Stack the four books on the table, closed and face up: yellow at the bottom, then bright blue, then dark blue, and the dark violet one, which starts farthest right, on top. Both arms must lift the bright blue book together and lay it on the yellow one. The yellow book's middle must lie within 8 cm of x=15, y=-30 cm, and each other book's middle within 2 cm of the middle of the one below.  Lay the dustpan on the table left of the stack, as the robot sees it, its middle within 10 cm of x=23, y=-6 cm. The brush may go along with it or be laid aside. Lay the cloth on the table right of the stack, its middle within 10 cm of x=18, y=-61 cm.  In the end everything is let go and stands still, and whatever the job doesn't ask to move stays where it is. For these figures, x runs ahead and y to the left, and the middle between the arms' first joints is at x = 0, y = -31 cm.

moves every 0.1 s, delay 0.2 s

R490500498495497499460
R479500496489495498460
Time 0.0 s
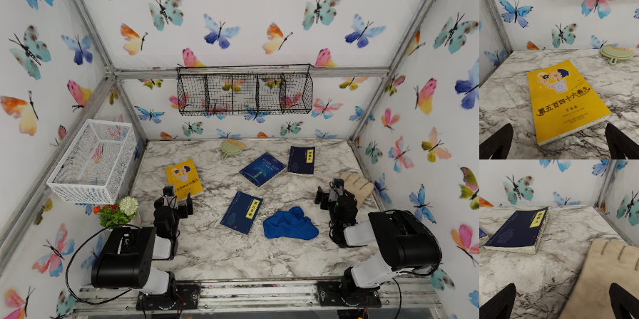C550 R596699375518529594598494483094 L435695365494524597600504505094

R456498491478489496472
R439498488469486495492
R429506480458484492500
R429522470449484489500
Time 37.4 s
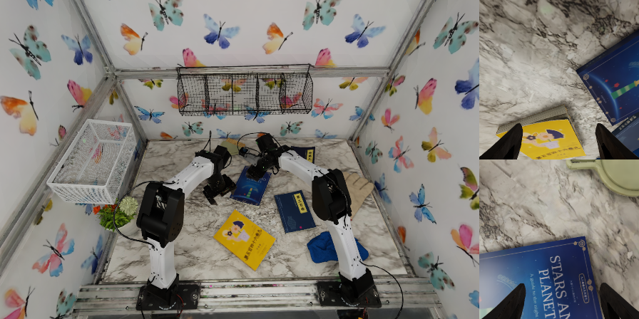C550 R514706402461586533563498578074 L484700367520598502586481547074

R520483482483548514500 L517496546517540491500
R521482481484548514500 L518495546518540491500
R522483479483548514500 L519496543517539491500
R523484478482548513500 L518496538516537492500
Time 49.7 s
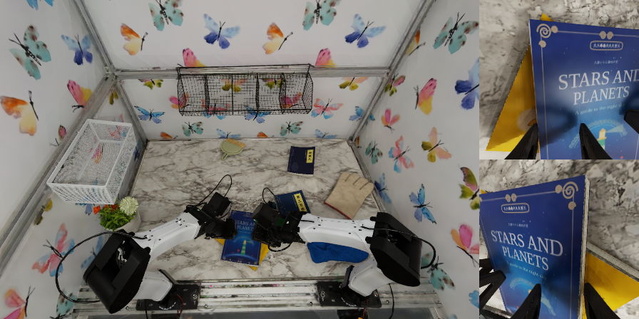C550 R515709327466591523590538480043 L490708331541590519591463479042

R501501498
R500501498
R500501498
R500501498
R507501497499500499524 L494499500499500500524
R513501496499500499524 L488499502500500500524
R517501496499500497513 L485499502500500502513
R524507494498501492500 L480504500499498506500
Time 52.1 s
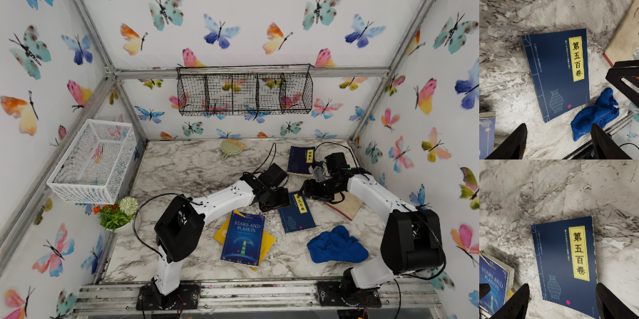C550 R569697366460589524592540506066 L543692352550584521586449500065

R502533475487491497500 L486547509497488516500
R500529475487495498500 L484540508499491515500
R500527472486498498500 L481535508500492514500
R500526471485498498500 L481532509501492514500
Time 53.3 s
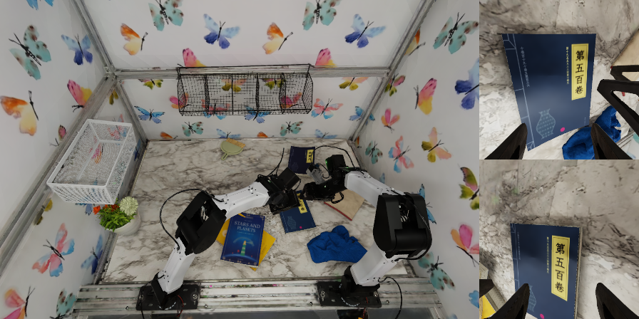C550 R569707365459590516591539516066 L548703355544587522588453509065

R502503487493500498500 L485510503501496508500
R502501491496500499500 L490503503501497505500
R501500496 L495501502
L498499501
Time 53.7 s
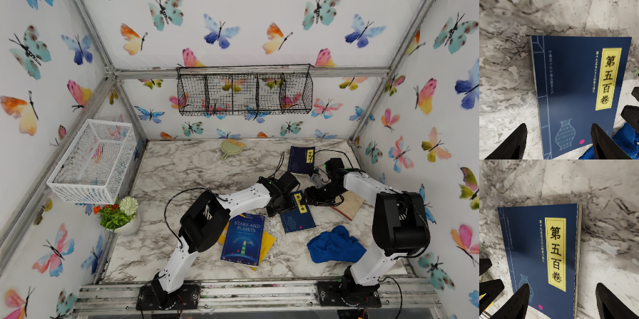C550 R570709361460591509591538513066 L543707355535591523591462513065

hold
L502498500
L502498500
R500499501 L502498500
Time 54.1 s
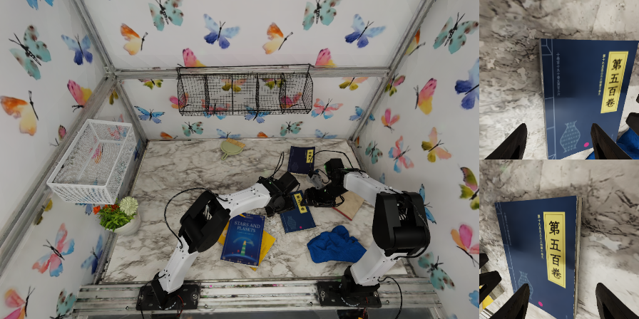C550 R570709360460591508591538513066 L543707355533591524592463514065

R500499501 L502499500
L502499500
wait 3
R496504501 L505505500
R492509501 L509510501
R490513500 L510514502500501499500
R490515501 L511517501
R493514502 L509514499
R495513502 L509511499
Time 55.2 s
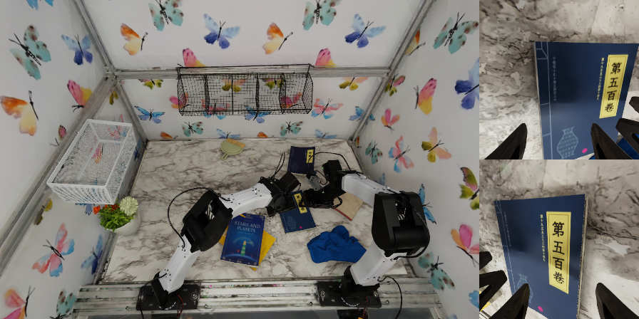C550 R568711359460591509591538515066 L544711357533591524592463514065

R496510502 L507506500
R497509501 L506504500
R498507501 L505503500
R499506500 L504503499
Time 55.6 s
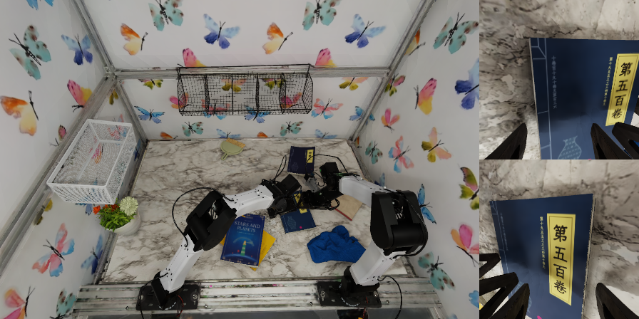C550 R567714360460591510591539515066 L545713356534591523592463513065

R499506500 L504503499
R499505499498502499500 L503502499
R499505499498502499500 L503503498
R499504499 L503503498
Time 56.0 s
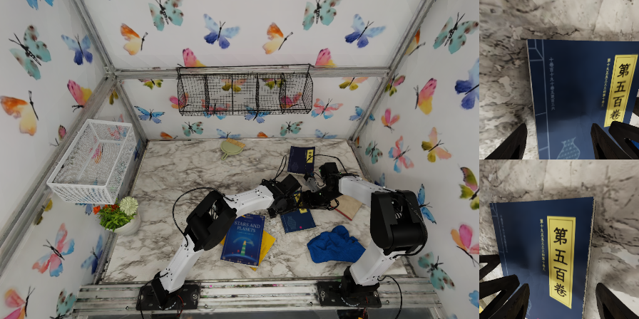C550 R566714360460591510591538515066 L546713357534591524592462513065

R500503499 L502502499
L502502499
hold
hold
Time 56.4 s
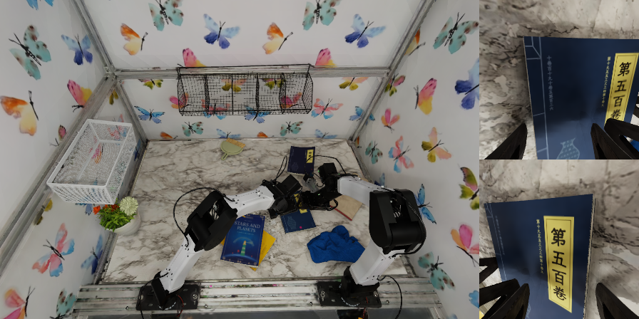C550 R566715360461592509592538513066 L546714356534591524592462513065

hold
hold
R497501500500499500476 L503500500500500500476
R494501499500499500476 L506501501500500500476
R492502499500500500487 L507502501499500500487
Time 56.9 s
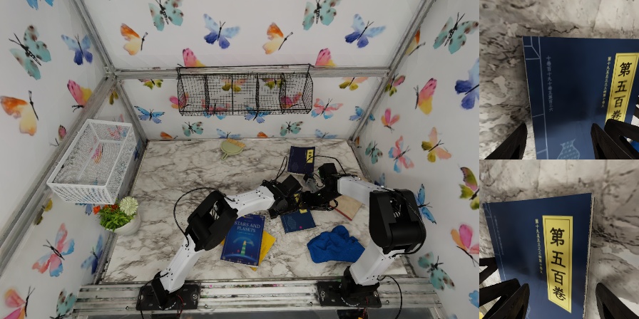C550 R566715360461592509592538513056 L547714357534591524592462513055

R486501498 L514500502
R486499497499499504500 L514499502501501496500
R486497497499498505500 L513497502502501496500
R486495497499498506500 L513496502502501495500
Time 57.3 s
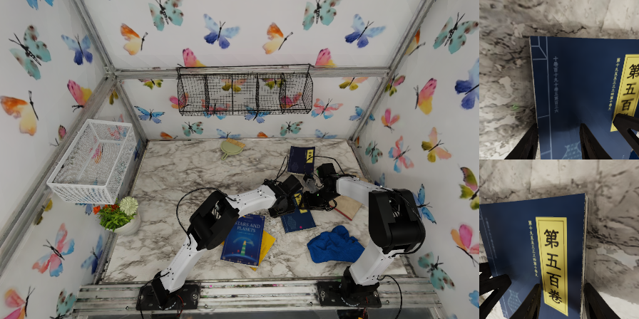C550 R567716360466593510594533511043 L546715357530593522593466514042

R486494497499498506500 L513495502502501495500
R486494497499498506500 L513494502502501495500
R486493497499498506500 L513494502502501495500
R487493497499497506500 L513494502502501495500
R487494497499497506500 L512494502502501495500
R487493497499497506500 L512494502502501495500
R487493497499497506500 L512494502502501495500
R487494497499498506500 L512494502502501495500
R487494497499498506500 L512494502502501495500
R488494498499498505500 L511494502502501495500
R488494498500498505500 L511494502502501495500
R488494499500498505500 L511495502502501496500
R488494499500498506500 L511494502502501496500
R488494498500498505500 L511494502502501496500
R488494498500498505500 L511495502502501495500
R488494498500498506500 L511495502502501495500
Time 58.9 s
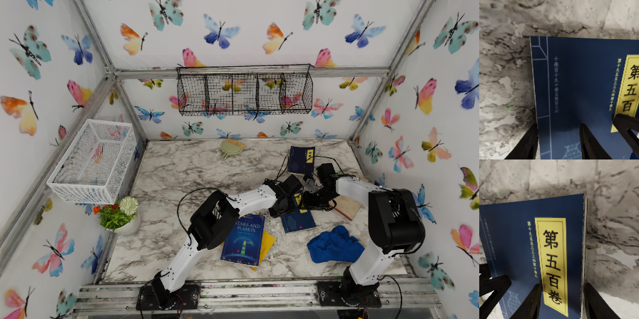C550 R567716360466593510594533511043 L546715357530593522593467515042

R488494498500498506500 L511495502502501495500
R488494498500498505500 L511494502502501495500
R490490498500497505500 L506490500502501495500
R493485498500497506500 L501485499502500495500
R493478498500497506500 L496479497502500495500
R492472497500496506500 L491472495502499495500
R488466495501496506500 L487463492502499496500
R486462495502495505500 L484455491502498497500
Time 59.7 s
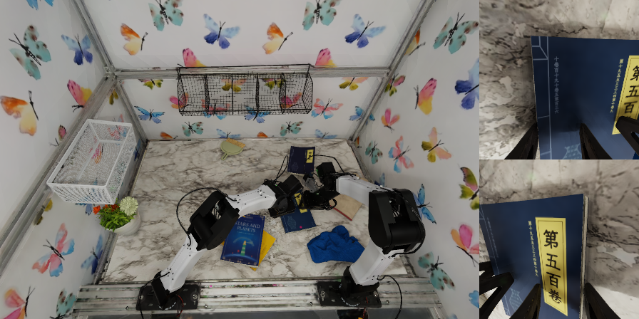C550 R567714359465593507593534511043 L545715356530593523593466515042

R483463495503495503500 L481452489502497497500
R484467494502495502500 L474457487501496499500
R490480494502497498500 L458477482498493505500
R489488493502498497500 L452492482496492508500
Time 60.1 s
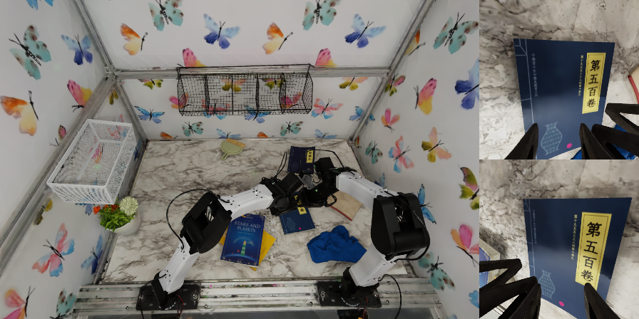C550 R558704357458590505589541519043 L547702354540588527589456514042

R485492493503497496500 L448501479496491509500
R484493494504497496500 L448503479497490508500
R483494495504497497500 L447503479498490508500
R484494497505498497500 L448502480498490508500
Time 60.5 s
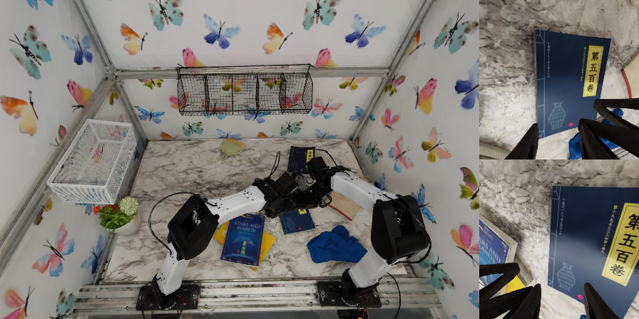C550 R550702352457590499588541525043 L539699349538588527588456520042

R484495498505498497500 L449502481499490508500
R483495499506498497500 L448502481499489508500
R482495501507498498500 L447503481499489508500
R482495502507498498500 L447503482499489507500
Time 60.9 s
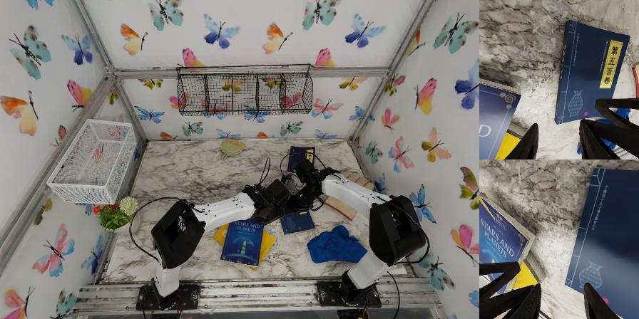C550 R541702346458590494585542531043 L531699342536589528586457526042

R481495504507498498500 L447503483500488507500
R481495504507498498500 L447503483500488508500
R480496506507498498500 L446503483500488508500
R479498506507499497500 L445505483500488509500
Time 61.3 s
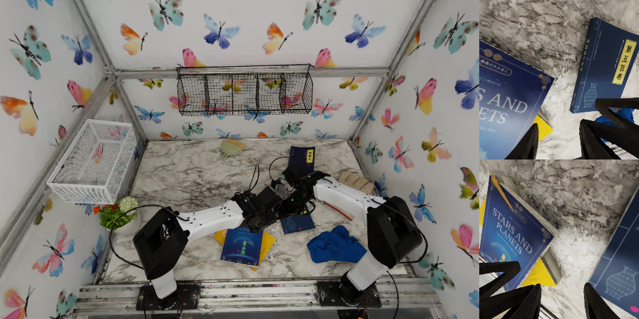C550 R533701341458590491582542537043 L522698336535589530584456533042

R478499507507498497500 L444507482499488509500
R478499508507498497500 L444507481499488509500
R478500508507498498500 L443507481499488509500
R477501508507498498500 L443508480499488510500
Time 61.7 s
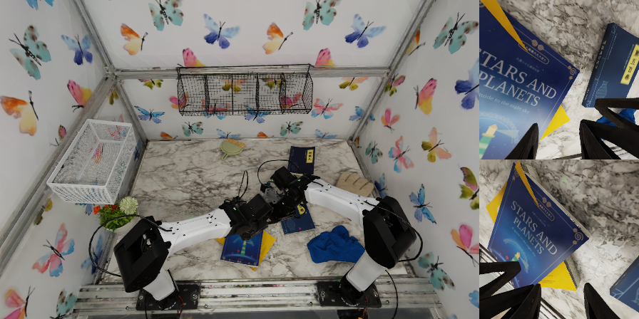C550 R524701336459590488579542544043 L514698331533589532580455539042

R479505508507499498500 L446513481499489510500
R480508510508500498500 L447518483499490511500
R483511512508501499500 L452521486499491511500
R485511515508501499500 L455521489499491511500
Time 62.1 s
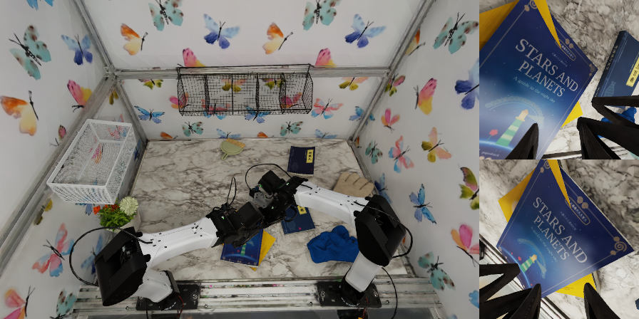C550 R515702332460590484576543549043 L506698326532588534577455545042

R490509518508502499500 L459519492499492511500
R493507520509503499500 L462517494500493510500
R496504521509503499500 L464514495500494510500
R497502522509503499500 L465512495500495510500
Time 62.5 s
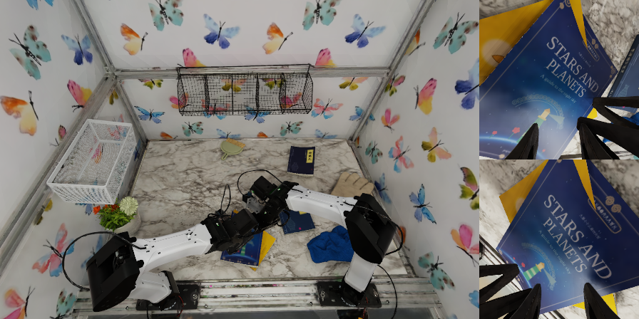C550 R511705329461590482575543551043 L502701323530589534575456549042

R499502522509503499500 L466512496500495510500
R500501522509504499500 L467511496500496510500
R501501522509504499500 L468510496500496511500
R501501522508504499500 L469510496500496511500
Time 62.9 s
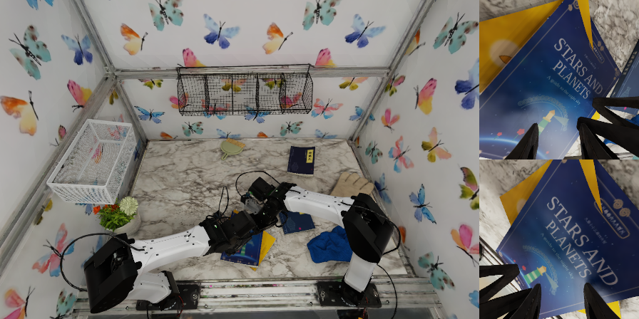C550 R510706329460590483574543551043 L501702323530589535574455550042

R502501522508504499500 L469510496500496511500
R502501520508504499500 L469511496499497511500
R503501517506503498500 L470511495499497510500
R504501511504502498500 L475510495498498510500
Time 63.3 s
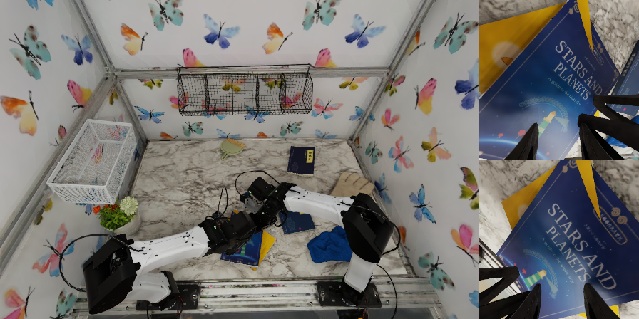C550 R509705332459590486574541553043 L500702323529588537574455550042

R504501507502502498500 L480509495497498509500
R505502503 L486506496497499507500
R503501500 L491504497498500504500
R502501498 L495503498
